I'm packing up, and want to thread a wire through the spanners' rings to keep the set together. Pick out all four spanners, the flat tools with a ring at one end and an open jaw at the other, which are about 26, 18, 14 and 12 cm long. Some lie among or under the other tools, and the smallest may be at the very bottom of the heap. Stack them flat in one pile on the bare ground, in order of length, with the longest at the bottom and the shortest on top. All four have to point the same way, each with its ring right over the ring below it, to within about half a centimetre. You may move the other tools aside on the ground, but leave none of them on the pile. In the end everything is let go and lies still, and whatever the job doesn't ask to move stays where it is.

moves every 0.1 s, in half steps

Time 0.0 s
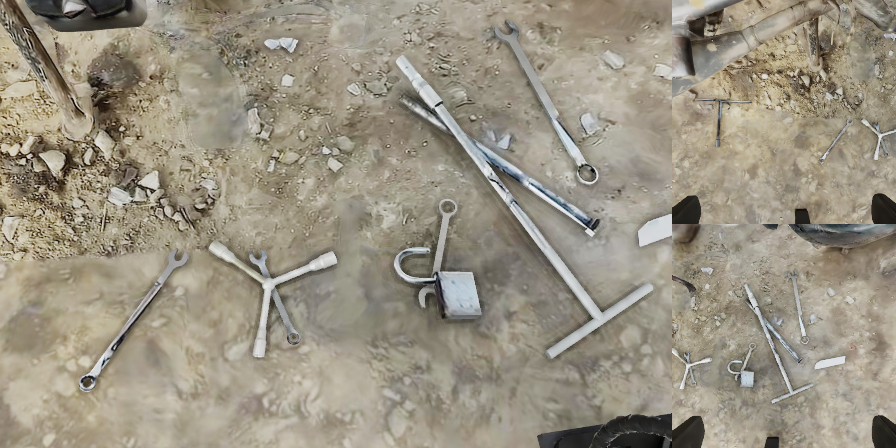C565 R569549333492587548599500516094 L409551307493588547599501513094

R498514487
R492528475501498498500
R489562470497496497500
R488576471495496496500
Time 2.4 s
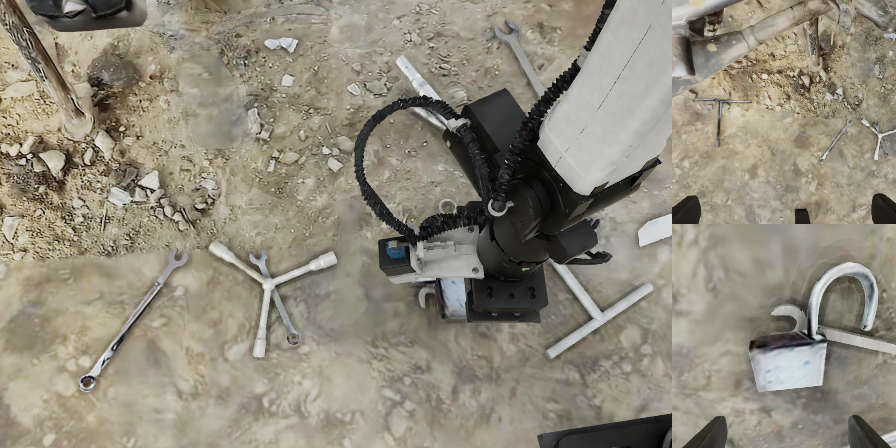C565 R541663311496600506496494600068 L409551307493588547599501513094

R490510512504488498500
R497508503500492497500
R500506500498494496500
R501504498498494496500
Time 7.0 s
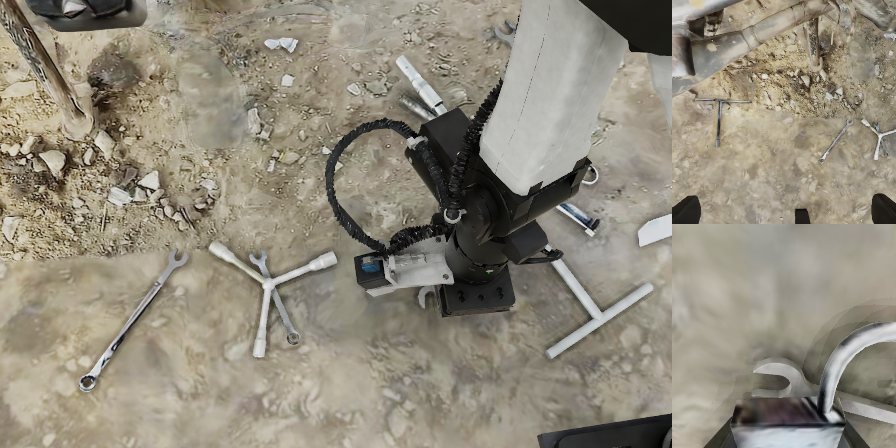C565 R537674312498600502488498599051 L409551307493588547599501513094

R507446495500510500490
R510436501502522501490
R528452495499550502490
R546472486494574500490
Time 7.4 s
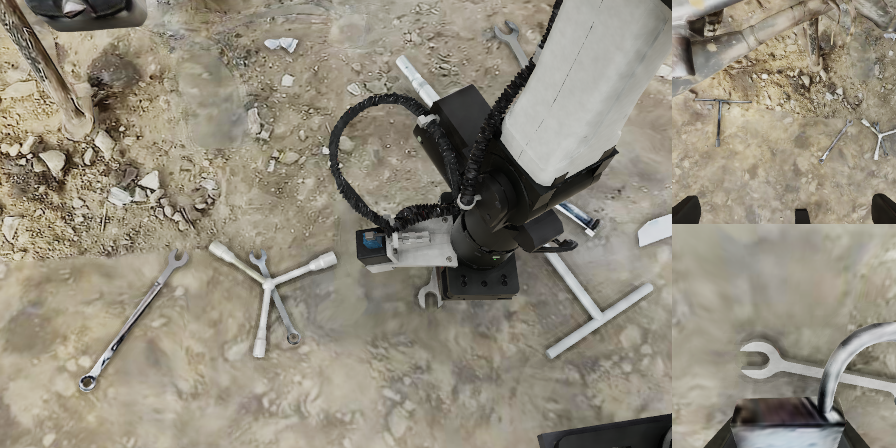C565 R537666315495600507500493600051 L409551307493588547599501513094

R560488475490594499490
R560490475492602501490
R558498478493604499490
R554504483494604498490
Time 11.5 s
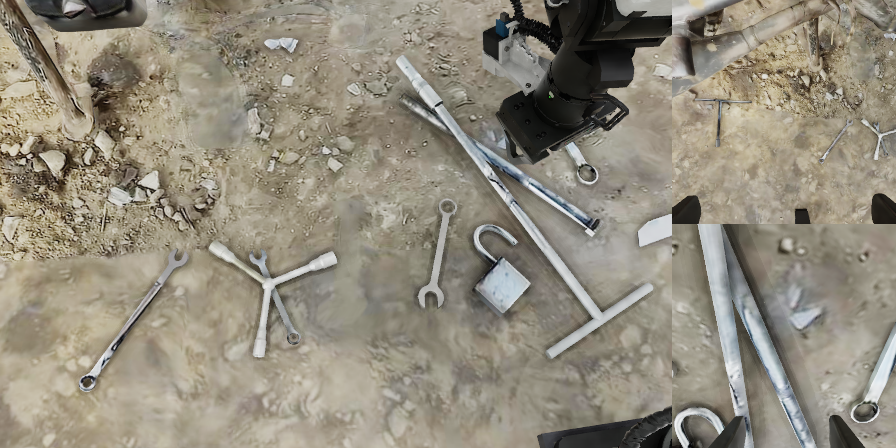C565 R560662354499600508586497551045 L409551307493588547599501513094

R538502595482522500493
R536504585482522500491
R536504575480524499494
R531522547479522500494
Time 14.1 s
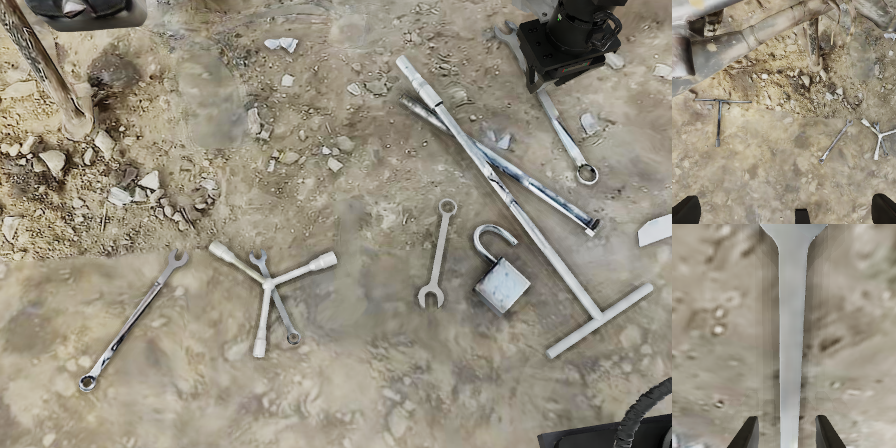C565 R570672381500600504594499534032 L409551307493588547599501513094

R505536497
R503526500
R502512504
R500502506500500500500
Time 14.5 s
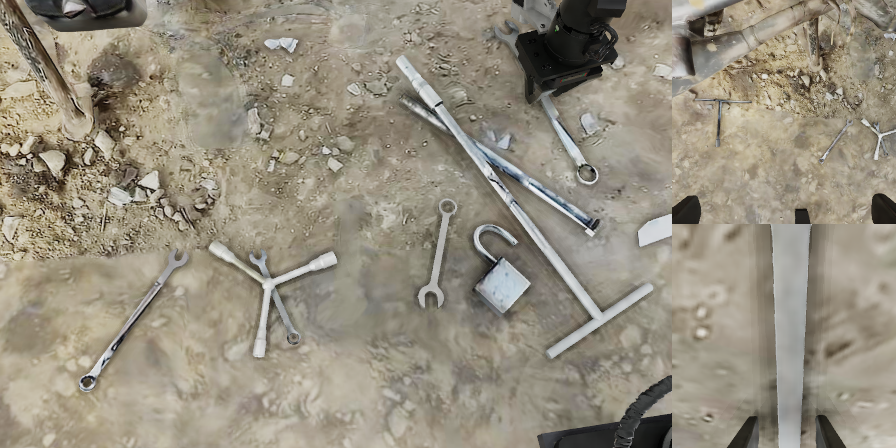C565 R571675380500600502594500533032 L409551307493588547599501513094

R500500506
R502502504
hold
R500504500
R500504500
R500504500
R501504498
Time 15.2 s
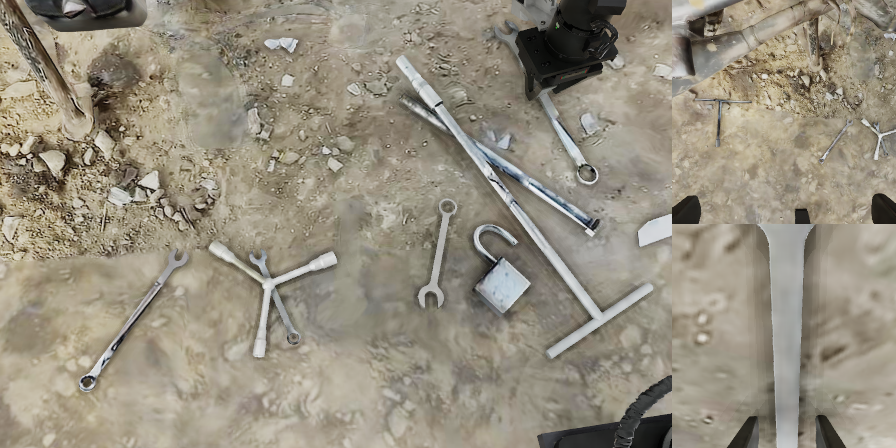C565 R571675381500600503594499533032 L409551307493588547599501513094

R501504498
R501506496
R500506494
R500506494
R500506494
R500506494
R500510494
R500512494
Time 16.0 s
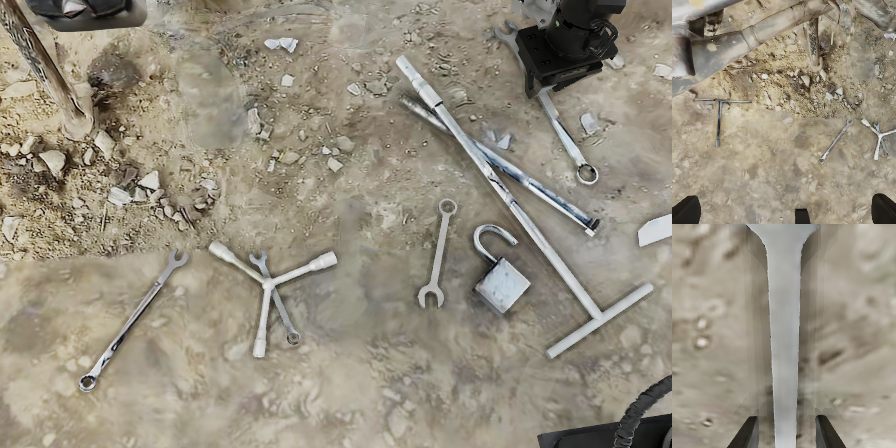C565 R571675381500600504594499533032 L409551307493588547599501513094

R501510493
R501508493
R500506494497500500468
R501506496497500500468
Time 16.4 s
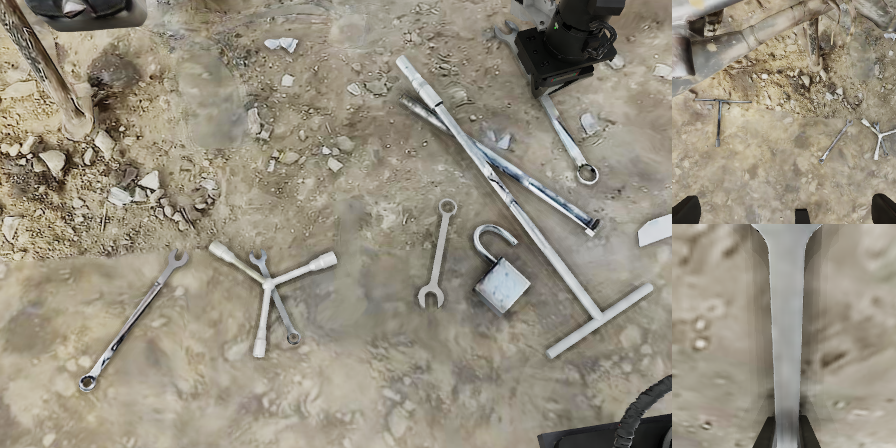C565 R571675381500600503594499533012 L409551307493588547599501513094

R500506494497500500489
R502506494497500500489
R501506493497500500489
R500462503503500500490
R501418511506500500490
R500390506506500500490
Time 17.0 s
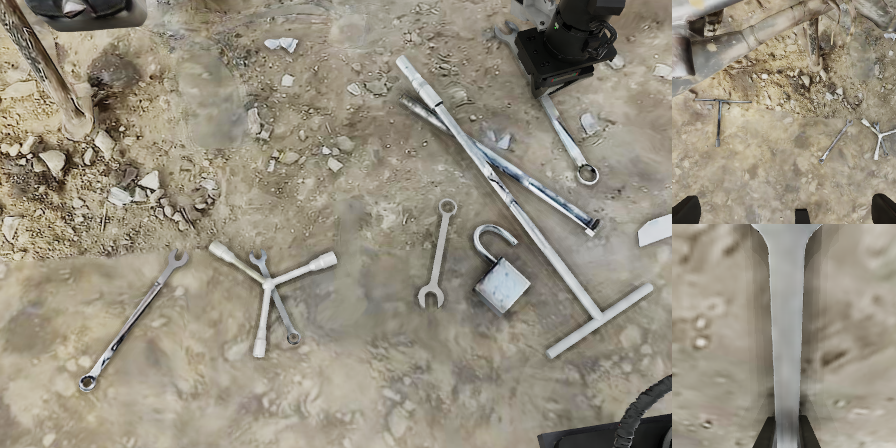C565 R571675381499600503594500533012 L409551307493588547599501513094

R499360502506502500490
R485368469510508501490
R473396430513514500490
R458440386508518499490
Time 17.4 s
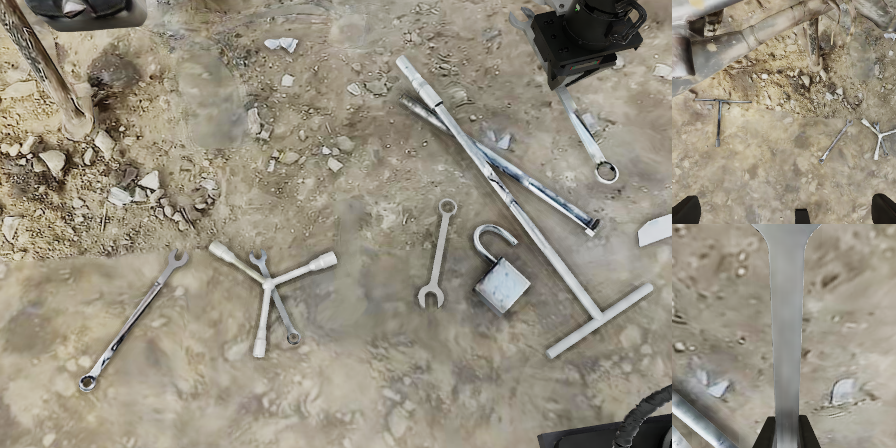C565 R570661370500600501596500529012 L409551307493588547599501513094

R447470382510520501490
R433480396516524500490
R427476407520530501490
R412470428524540502490
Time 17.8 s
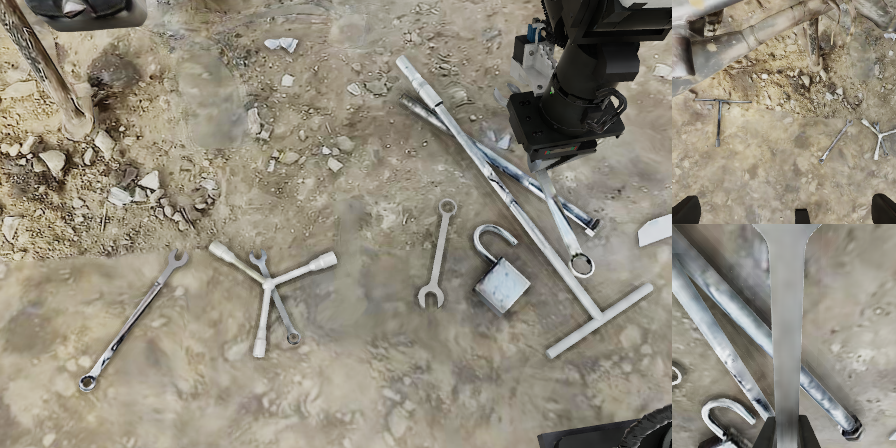C565 R560662343500600496598501519012 L409551307493588547599501513094

R397470439526548503490
R381474449525554505490
R372478447522560505490
R369478447520566507490
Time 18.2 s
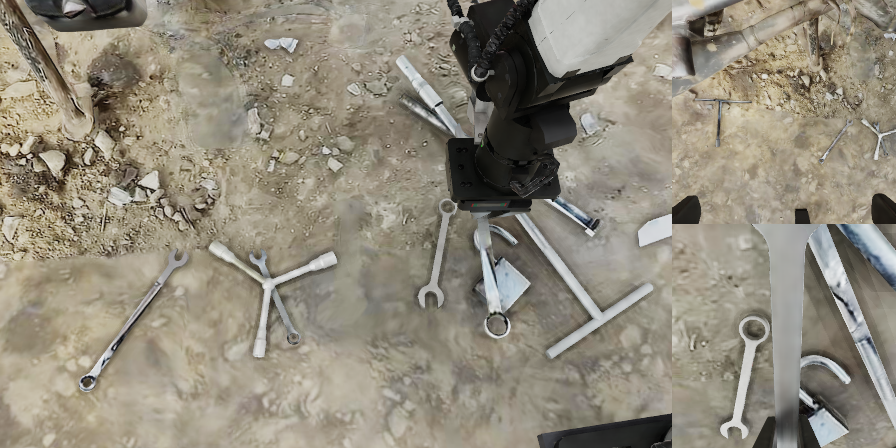C565 R541662329501600499600499500012 L409551307493588547599501513094

R370478443519570508490
R383498443515566504490
R393520447509562502490
R421544470506546500490
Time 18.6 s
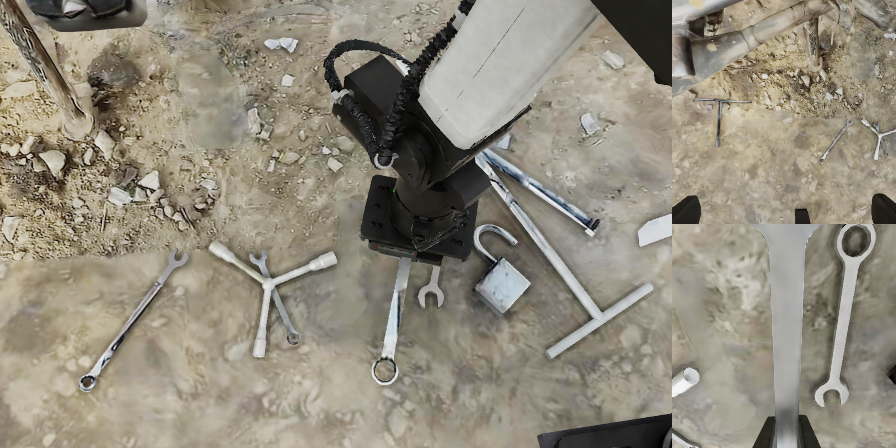C565 R521664318500600502597500478012 L409551307493588547599501513094

R445566490501532496490
R469556505502520494490
R481536513505512497490
R487516512507506498490
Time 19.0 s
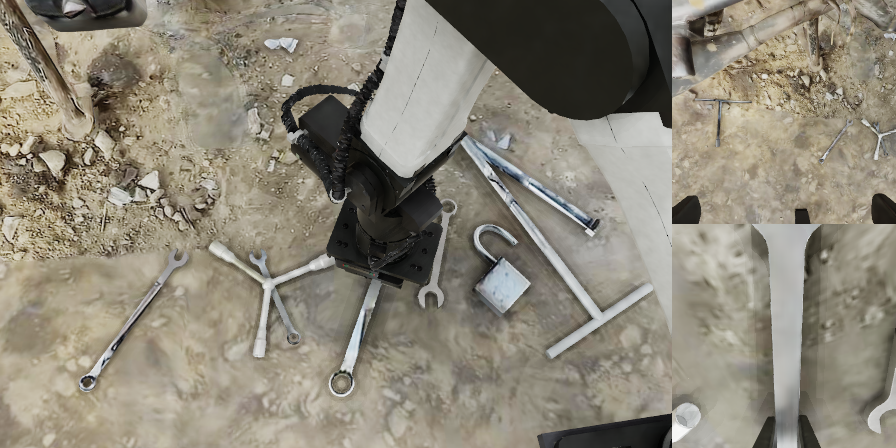C565 R517674317503600500595497468012 L409551307493588547599501513094

R488508508506502500490
R493504505
R496500502
hold
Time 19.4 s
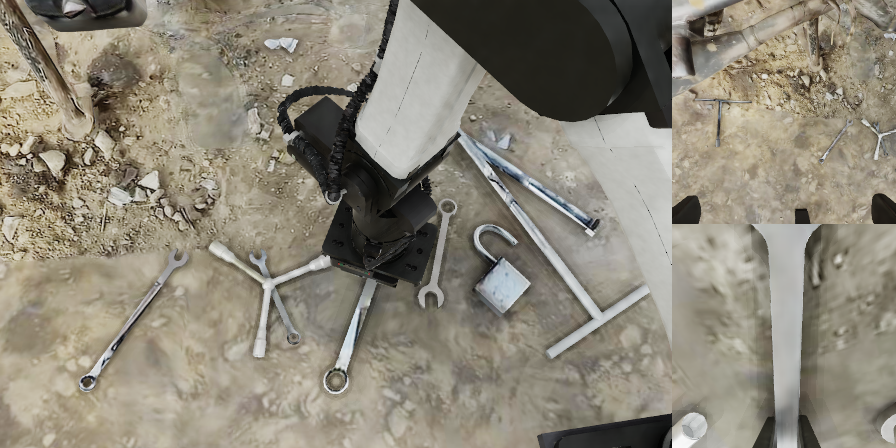C565 R516675317503600500594498467012 L409551307493588547599501513094

hold
hold
hold
hold
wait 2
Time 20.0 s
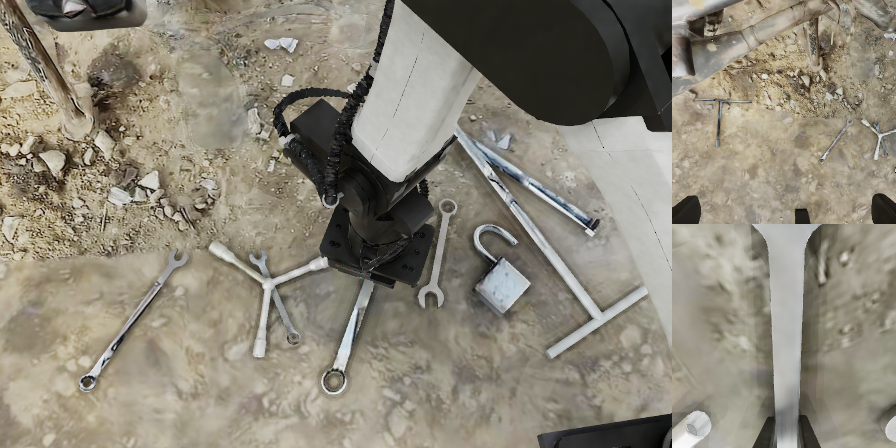C565 R515675317503600502594498467012 L409551307493588547599501513094

hold
hold
hold
hold
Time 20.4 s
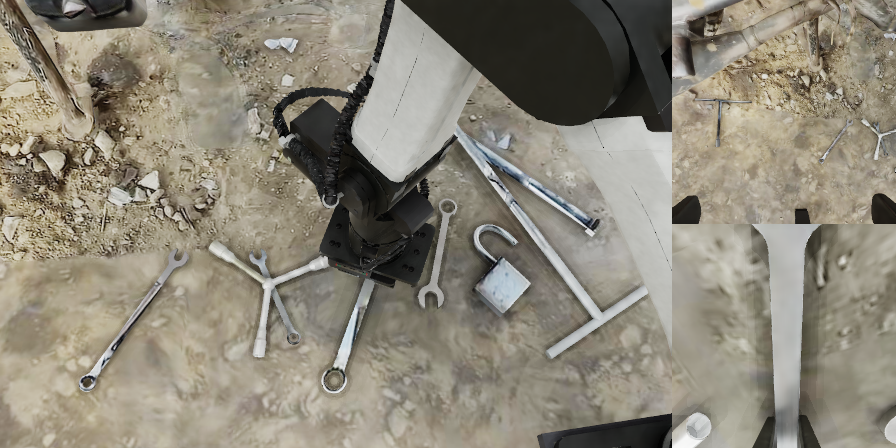C565 R515675318503600502594498467012 L409551307493588547599501513094

R501500498500498500521
R501500498500498500521
R501500498500498500517
hold
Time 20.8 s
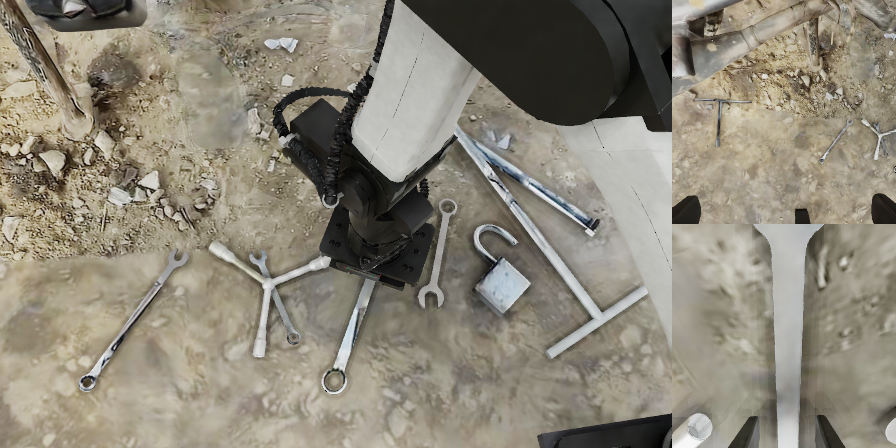C565 R515675318503600502594498467031 L409551307493588547599501513094

hold
hold
R500468500
R497438503502500501500
R490412502502482501500
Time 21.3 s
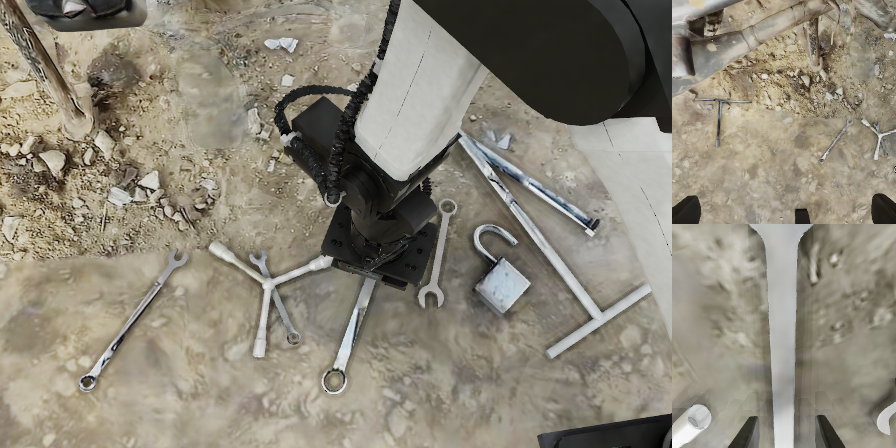C565 R515671318503600503595499467031 L409551307493588547599501513094

R485400503502466501500
R484440491495432496500
R490486478489404488500
R487508476489382485500
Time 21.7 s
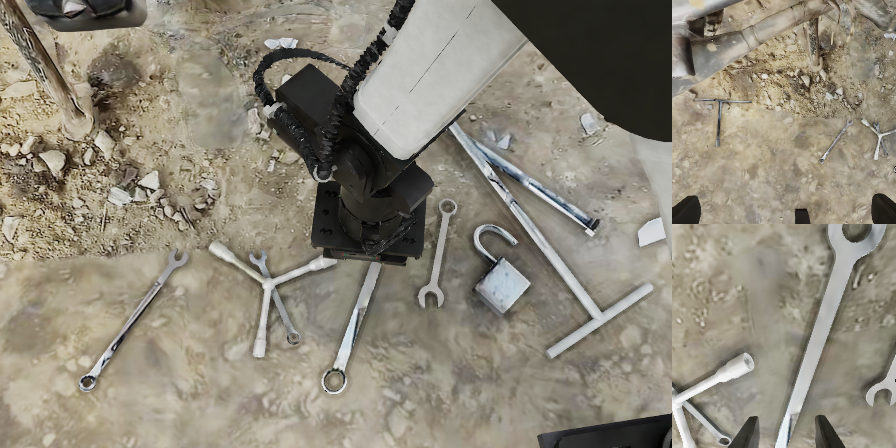C565 R511662318500600505600500498031 L409551307493588547599501513094

R473508485491372489500
R468506489491366492500
R467506490492362494500
R465506489492360494496
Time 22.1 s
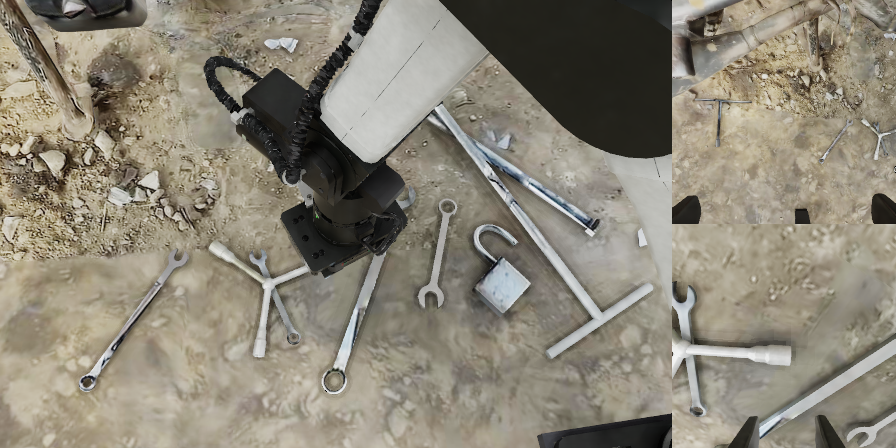C565 R505663318499600505582497558031 L409551307493588547599501513094

R466508487491360492500
R465506486490360494500
R465506486490360494500
R466506484490362494500
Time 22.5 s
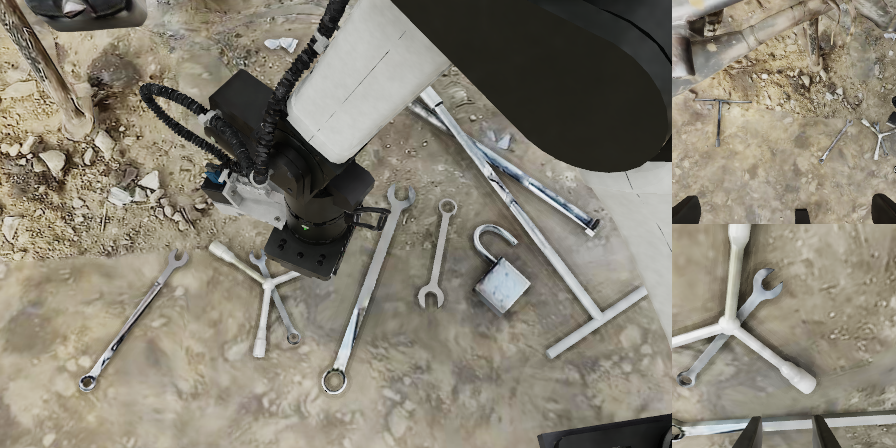C565 R499663318499600505529495596028 L409551307493588547599501513094

R467508483490366494500
R470516480488382495500
R471524478487396494500
R474532481488426498500
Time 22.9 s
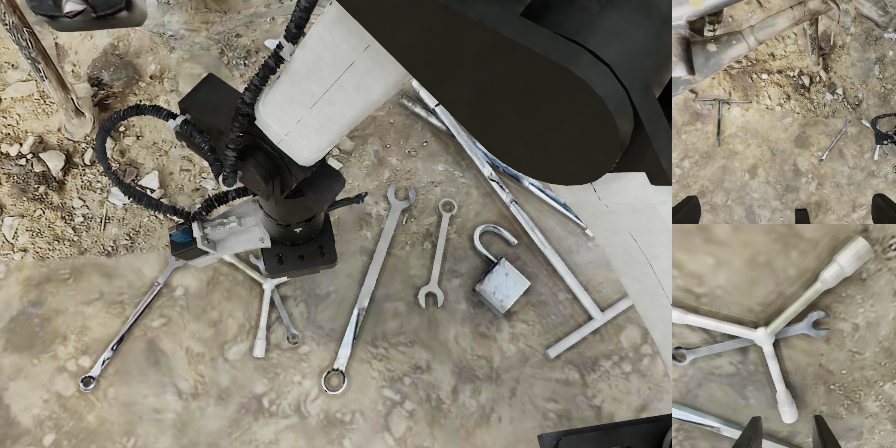C565 R493664318499600505474495596028 L409551307493588547599501513094

R474536484490452499500
R482530485489474501500
R481524489492484504500
R484514491492490504500
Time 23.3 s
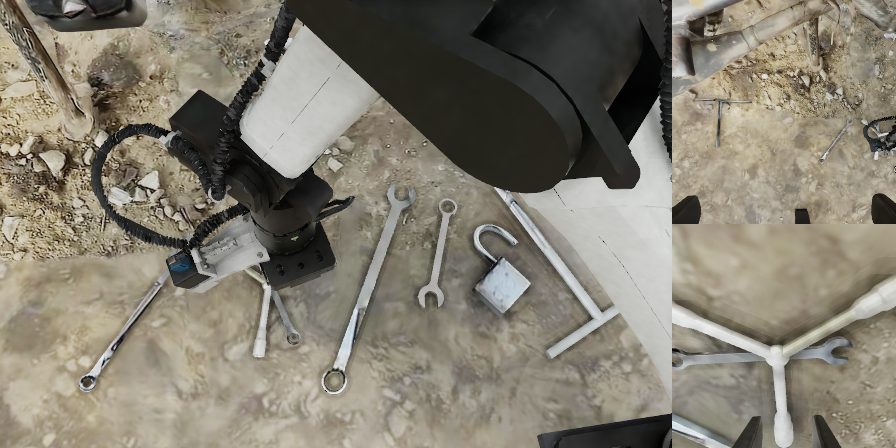C565 R493668317501600504461497592028 L409551307493588547599501513094

R484510491492494506500
R484510491492496506500
R485508493492496506500
R485508493492496506500
R485508493492496506500
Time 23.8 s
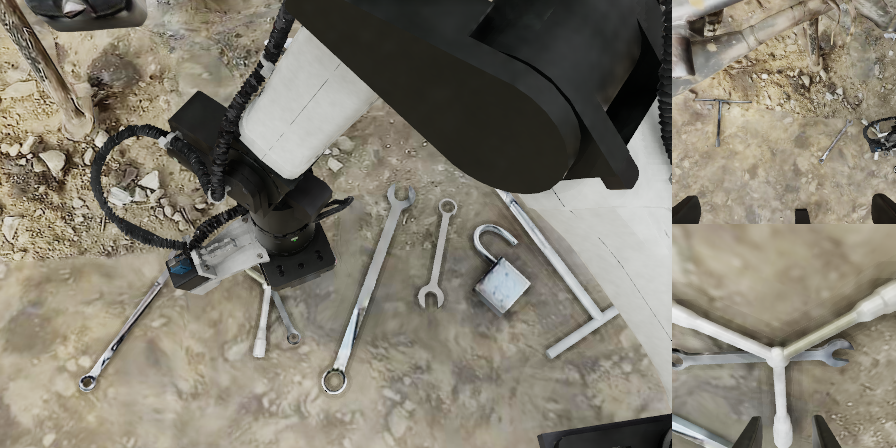C565 R492668317501600504460497591028 L409551307493588547599501513094

R486508491492498506500
R486510491492498506500
R487508494493498505500
R488506495495498503500
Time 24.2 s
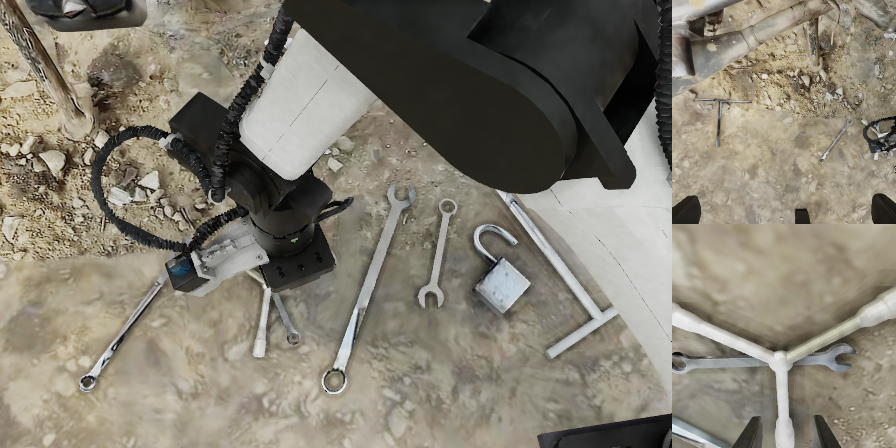C565 R492668316500600502459498591028 L409551307493588547599501513094

R488506495495498503500
R488504495495498503500
R490506494495498503500
R491506495495498503500
R491506495495498503500
R491506495495498503500
R491506492495498503500
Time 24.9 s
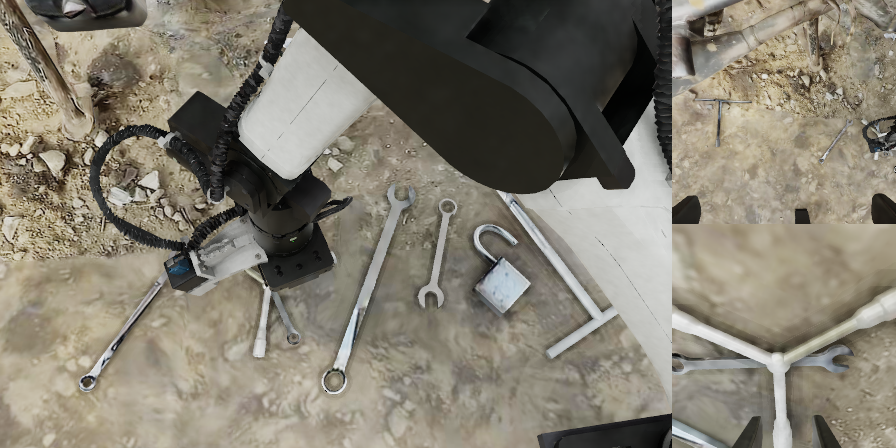C565 R492668317500600502459498591028 L409551307493588547599501513094

R491506492495498503500
R491504495
R493504496
R493504496
R493504496
R493502496
R493502496
R493502496
R493502496
R493502496
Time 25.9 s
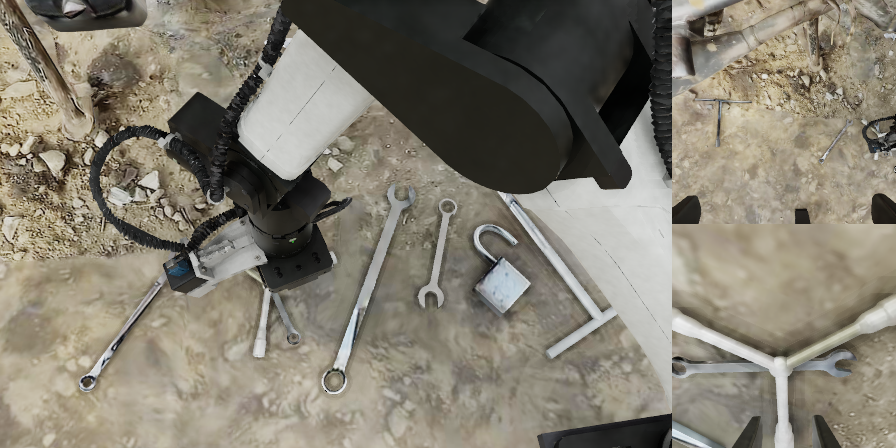C565 R491669316499600501459498591028 L409551307493588547599501513094

R494502498
R496502499
hold
hold
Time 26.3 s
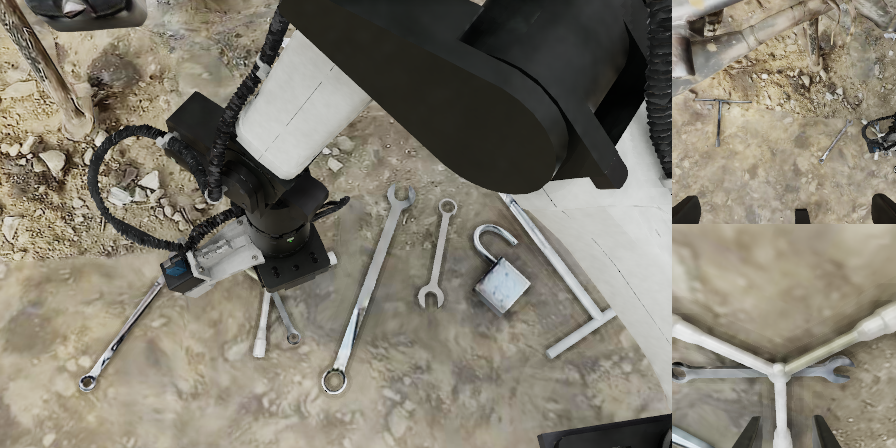C565 R490669316498600500459499591028 L409551307493588547599501513094

hold
hold
R498512499
R495522496498498499500
R497530495498498496500
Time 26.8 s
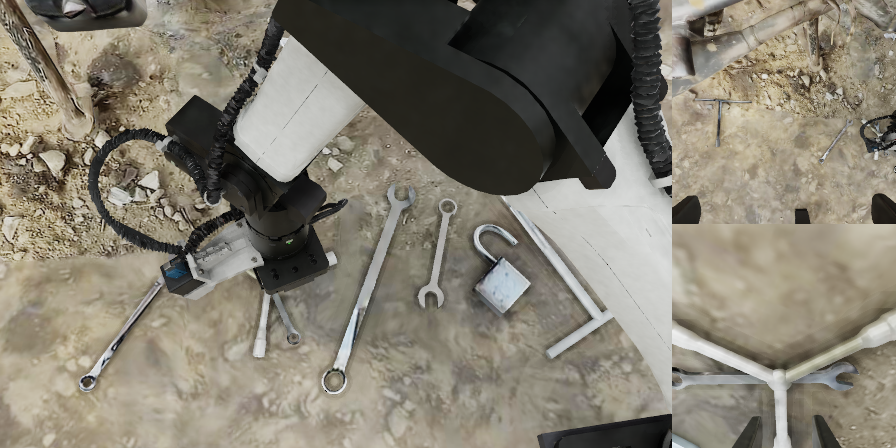C565 R490671316499600500458500591028 L409551307493588547599501513094

R498528493
R500520497498498499500
R500514500
R500506503500500500500
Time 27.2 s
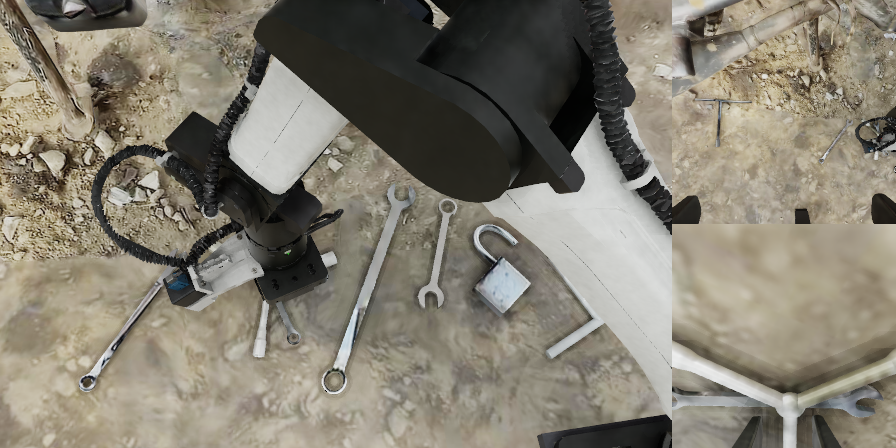C565 R490675315501600498457502590028 L409551307493588547599501513094

R500502503
hold
hold
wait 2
R500500503500500500472
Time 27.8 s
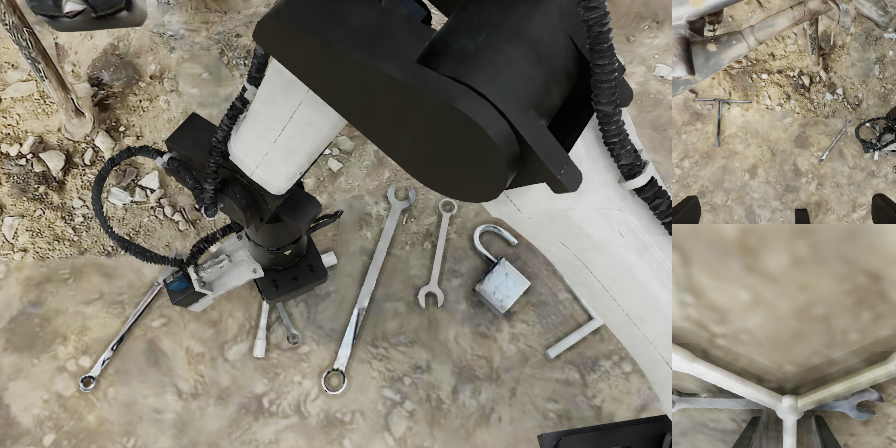C565 R490675315501600498457502590019 L409551307493588547599501513094

R502500501500500500472
R502500501500500500491
R502500501500500500494
R502500501500500500494
R503500500500500500494
R497468503
R493436505503500503494
R492412494502496504494
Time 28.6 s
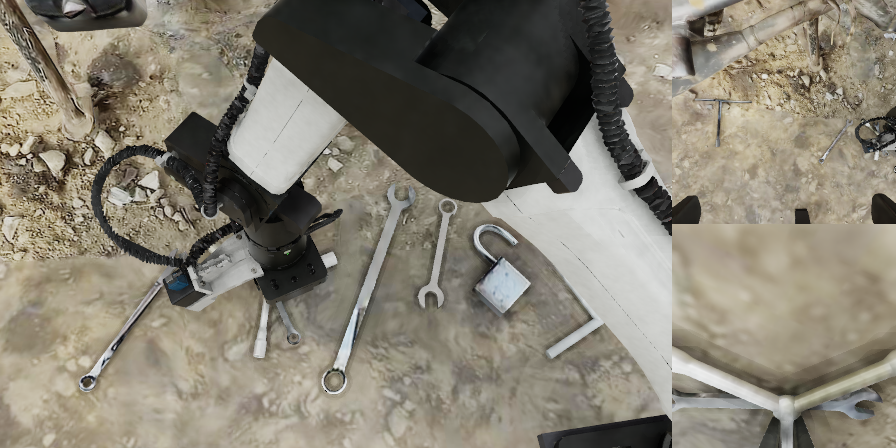C565 R490674315500600498457502590007 L409551307493588547599501513094

R490390484502492504494
R471400447504470508494
R460426411504452508494
R461452376502438507494
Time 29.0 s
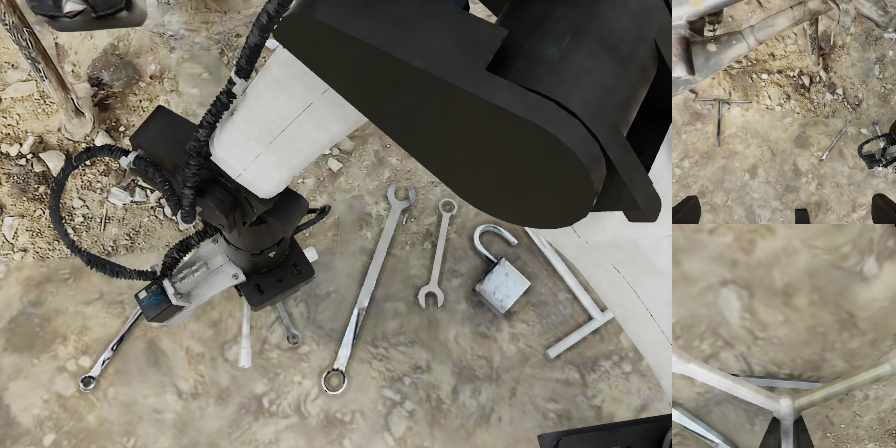C565 R485663307497600500443498582007 L409551307493588547599501513094

R459464366501432508494
R459494387499438507494
R453524410498446506494
R456544447499466504494
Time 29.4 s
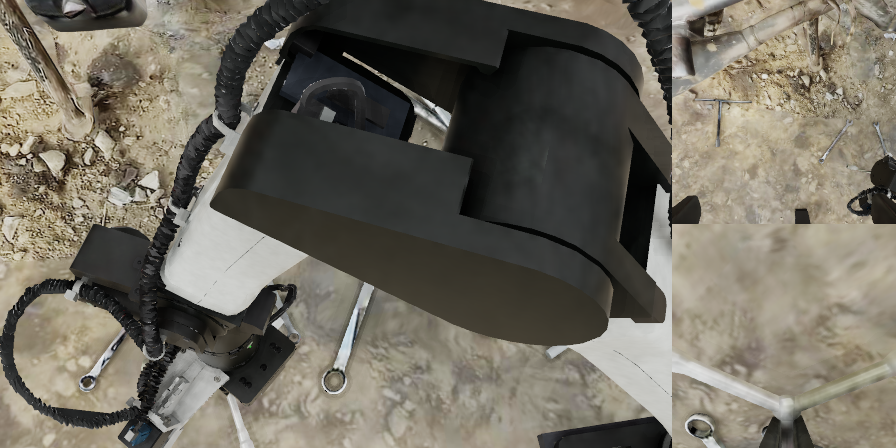C565 R480665287497600497419499559007 L409551307493588547599501513094

R465564470499480502494
R479552488500490500494
R483532496
R480512502
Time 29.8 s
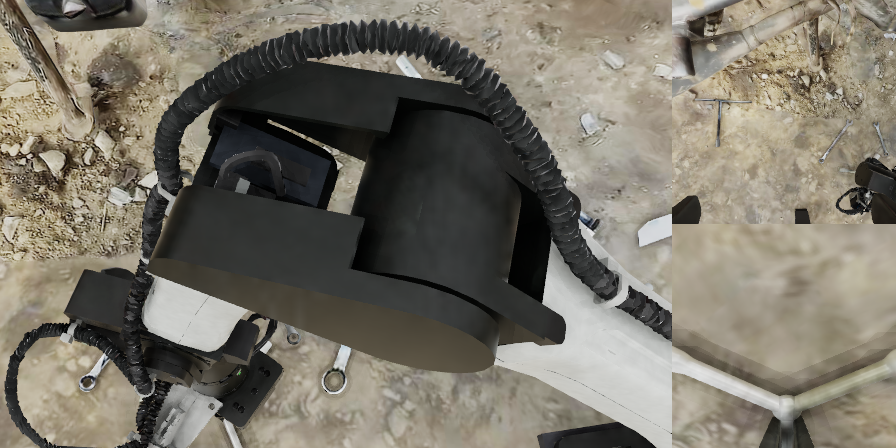C565 R478674284500600496416502554007 L409551307493588547599501513094

R479504500
R484504500
R488502498
R490502497
R490502497
R490502497
R490502497
R490502497
R491502498
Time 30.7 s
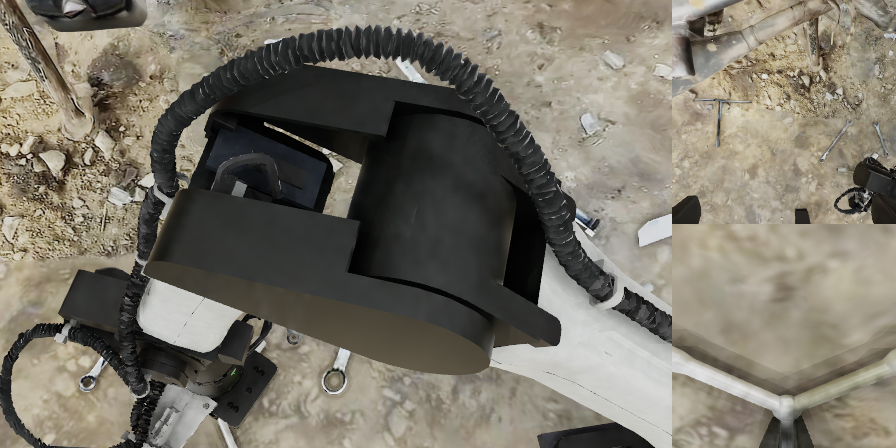C565 R477675284499600497416501554007 L409551307493588547599501513094

R494502498
R494502498
R494502498
R494502498
R494502498
R494502498
R494502498
R494502498
R494502498
R496502499
R496502499497500500522
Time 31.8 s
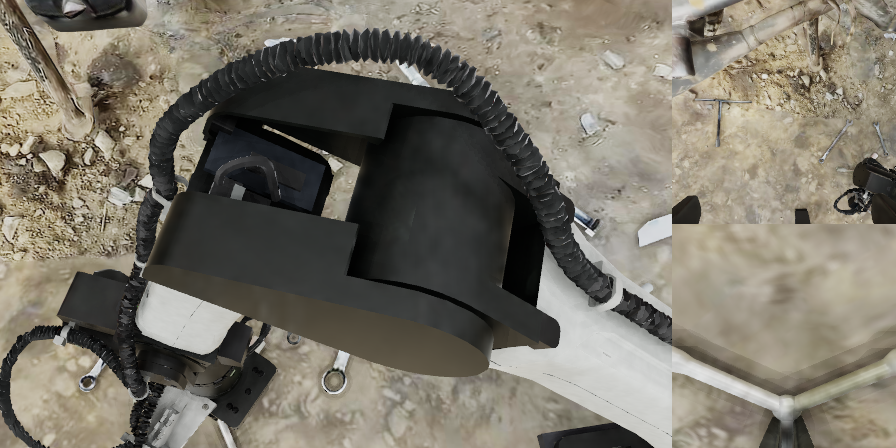C565 R476675284499600497415500553009 L409551307493588547599501513094

R496502499497500500522
R498500499497500500516
R513496500
R517496501
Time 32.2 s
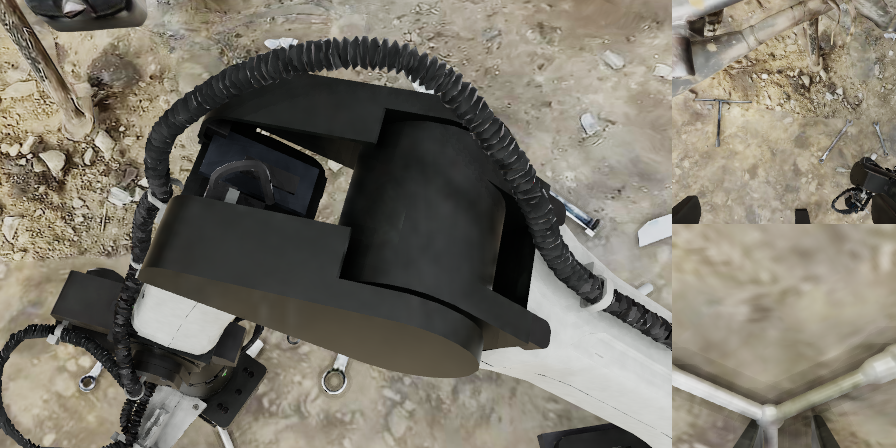C565 R473675284495600496415498553027 L409551307493588547599501513094

R517496501501500493500
R517464501
R517430501
R499406510501498496500
R482382521503498497500
R458416540503496490500
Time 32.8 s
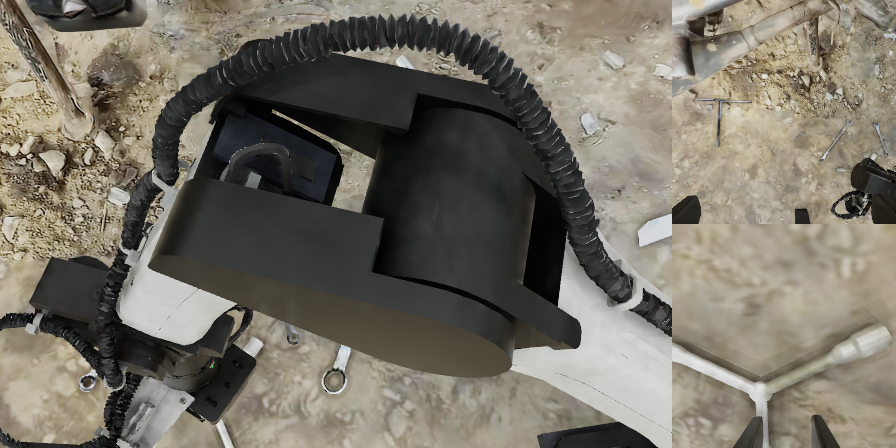C565 R469668285494600496415497552027 L409551307493588547599501513094

R448460556503494481500
R447486563504492477500
R476512566501492467500
R516530558501496462500
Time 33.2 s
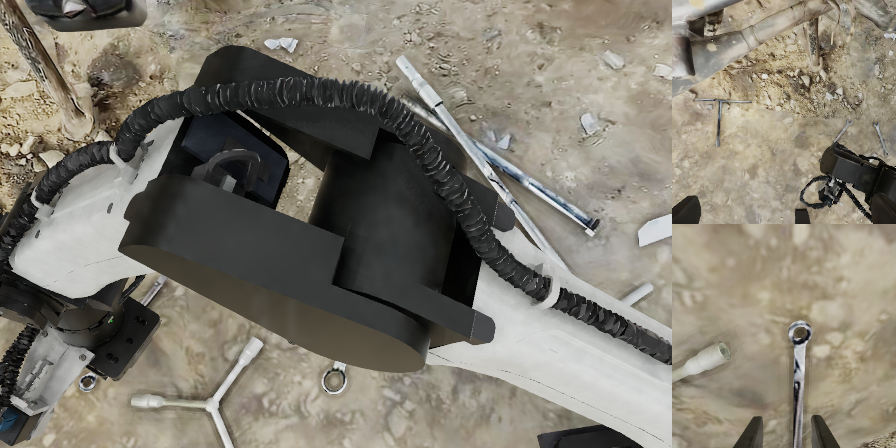C565 R447665293489599498413491548027 L409551307493588547599501513094

R529532553503498466500
R542530543503500471500
R543528536505502478500
R546520529505502481500
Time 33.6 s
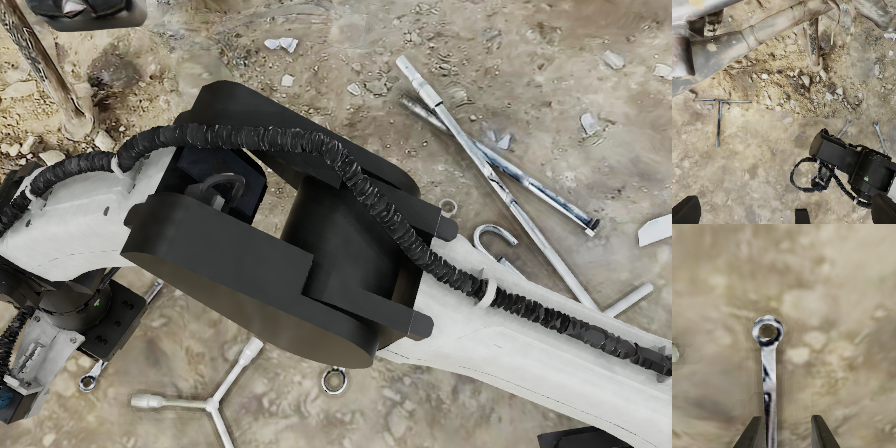C565 R445671297493600497412495547027 L409551307493588547599501513094

R543510526506504484500
R536502525504504485500
R536500525504504485500
R536500525504504485500
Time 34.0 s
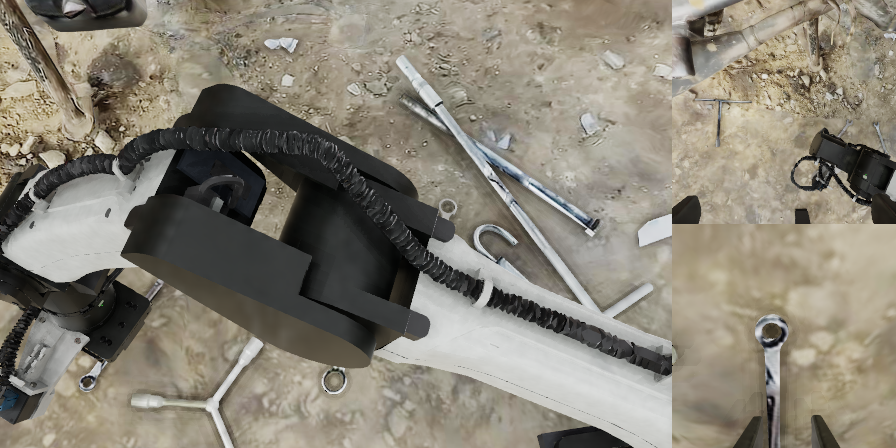C565 R446672298493600497412495547027 L409551307493588547599501513094

R538498524504504485500
R536496522506504487500
R536496522506504487500
R536496522504504485500
R536496522504504485500
R536496522504504485500
R536496522506504487500
R536496522506504487500
R536496520504502485500
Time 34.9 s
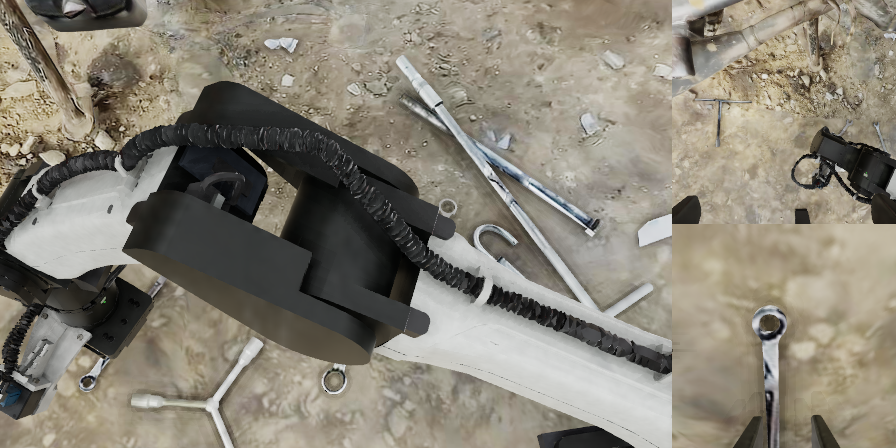C565 R446672299494600498412495547027 L409551307493588547599501513094

R534496516503502487500
R532496514503502487500
R532496511503502487500
R532496511503502487500
R532496511503502487500
R532496511503502487500
R532496511503502487500
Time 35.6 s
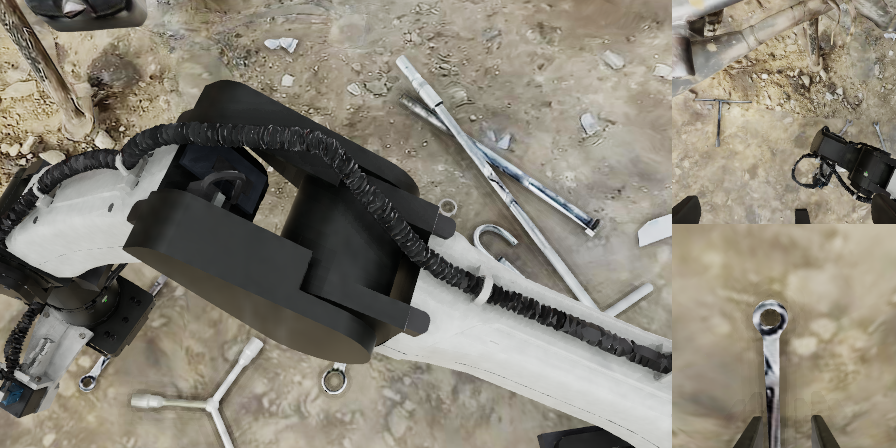C565 R447672299495600499412496547027 L409551307493588547599501513094

R529496512502502488500
R522496508501502490500
R516496503501500493500
R508496499
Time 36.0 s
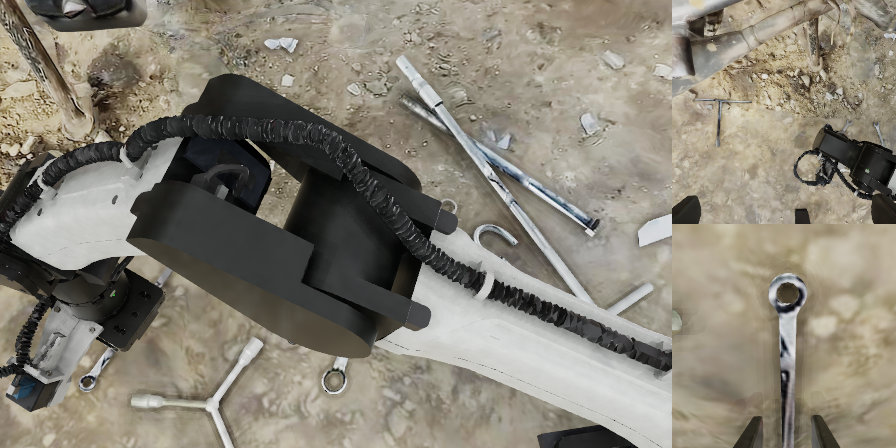C565 R450672301499600500412499548027 L409551307493588547599501513094

R504496498
R501494498
R501494498
R501496498
R501496498
R500496497
R500494497
R501496498
R500496497
R500496497
R500504503
R500514506
R500516506
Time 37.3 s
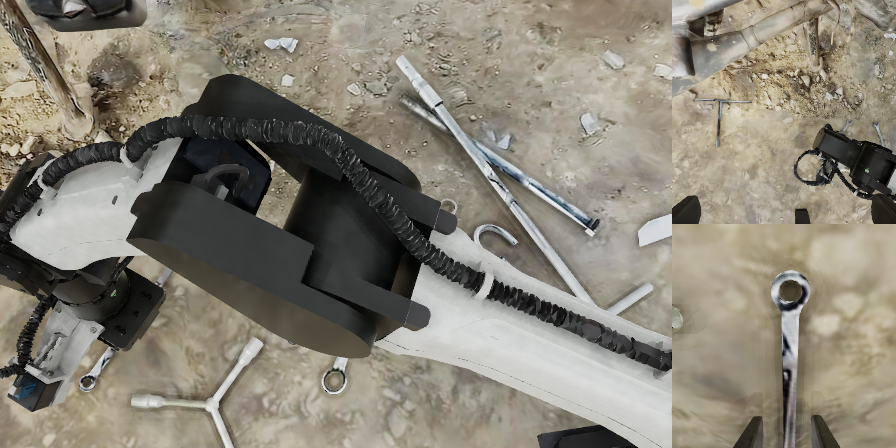C565 R450673301500600500412500548027 L409551307493588547599501513094

R502520507
R502518504
R498514506
R493508505
